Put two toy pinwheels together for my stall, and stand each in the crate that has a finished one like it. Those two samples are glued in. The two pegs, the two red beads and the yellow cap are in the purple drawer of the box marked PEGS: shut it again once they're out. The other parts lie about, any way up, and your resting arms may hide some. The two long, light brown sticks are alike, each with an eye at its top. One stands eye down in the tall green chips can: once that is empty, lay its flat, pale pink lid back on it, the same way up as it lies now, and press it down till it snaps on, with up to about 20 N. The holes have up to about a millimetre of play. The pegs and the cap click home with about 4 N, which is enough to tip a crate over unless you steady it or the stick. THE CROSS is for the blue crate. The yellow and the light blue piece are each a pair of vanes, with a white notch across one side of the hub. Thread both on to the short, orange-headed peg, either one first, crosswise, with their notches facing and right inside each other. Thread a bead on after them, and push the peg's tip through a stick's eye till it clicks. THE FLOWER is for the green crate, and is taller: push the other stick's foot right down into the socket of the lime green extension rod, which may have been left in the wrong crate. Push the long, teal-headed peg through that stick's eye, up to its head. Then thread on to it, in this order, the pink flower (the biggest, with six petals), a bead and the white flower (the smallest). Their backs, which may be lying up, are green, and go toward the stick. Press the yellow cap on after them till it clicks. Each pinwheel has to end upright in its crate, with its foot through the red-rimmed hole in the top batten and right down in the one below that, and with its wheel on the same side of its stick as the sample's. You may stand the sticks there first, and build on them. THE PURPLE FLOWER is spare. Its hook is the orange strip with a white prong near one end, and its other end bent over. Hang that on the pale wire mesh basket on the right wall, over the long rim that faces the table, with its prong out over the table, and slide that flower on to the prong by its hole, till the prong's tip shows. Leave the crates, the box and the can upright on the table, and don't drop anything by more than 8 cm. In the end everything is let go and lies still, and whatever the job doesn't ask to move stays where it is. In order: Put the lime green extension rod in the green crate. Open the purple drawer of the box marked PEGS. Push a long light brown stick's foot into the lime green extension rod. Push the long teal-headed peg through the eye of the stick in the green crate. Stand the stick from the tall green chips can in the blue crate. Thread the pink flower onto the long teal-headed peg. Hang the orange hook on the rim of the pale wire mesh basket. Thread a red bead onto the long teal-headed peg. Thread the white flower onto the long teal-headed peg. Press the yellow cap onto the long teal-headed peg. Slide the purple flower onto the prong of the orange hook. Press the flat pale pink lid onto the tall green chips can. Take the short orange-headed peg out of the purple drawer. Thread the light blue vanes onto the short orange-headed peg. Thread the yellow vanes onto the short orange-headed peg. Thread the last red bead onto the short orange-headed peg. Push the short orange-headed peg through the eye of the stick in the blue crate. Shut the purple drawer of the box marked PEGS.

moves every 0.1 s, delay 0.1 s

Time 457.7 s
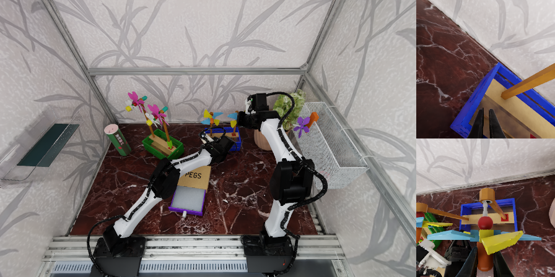C550 R540655409471571564594534504017 L504694414472540587576454546004

R500503510 L499533494491503504500
R500501511 L499533493491503504500
R500498512503500500490 L499533494491503504500
R501496513503500500490 L499533494491503504500
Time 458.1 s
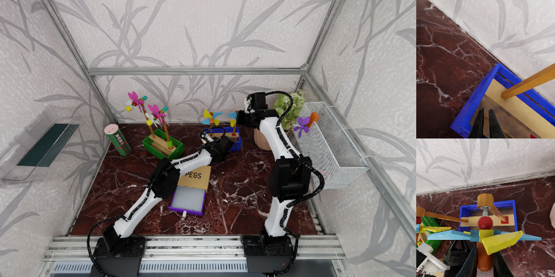C550 R539656412471571564594534504017 L504694414472540587576454546004

R502494515505501500490 L499533494491503504500
R502492518506501500490 L499533493491503504500
R502493515506501500490 L499533494491503504500
R502491516507501500490 L499533494491503504500
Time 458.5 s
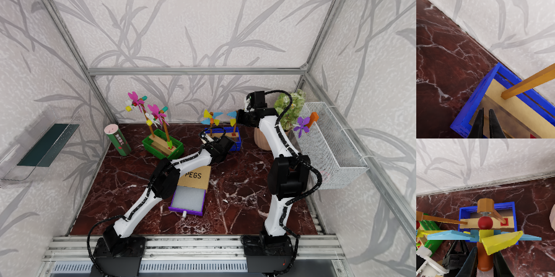C550 R539656414472571564594534503017 L504694414472540587576454546004

R503490516508501500490 L499533494491503504500
R502488517508501500490 L499533493491503504500
R502487519509501500490 L499533494491503504500
R502485521510501500490 L499533494491503504500
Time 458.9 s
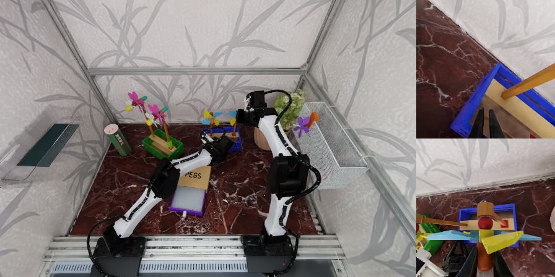C550 R539656414472571564594534503017 L504694414472540587576454546004

R503485523511501501490 L499533494491503504500
R503485523511501501490 L499533494491503504500
R503485523511501501490 L499533494491503504500
R502485523511501501490 L499533494491503504500
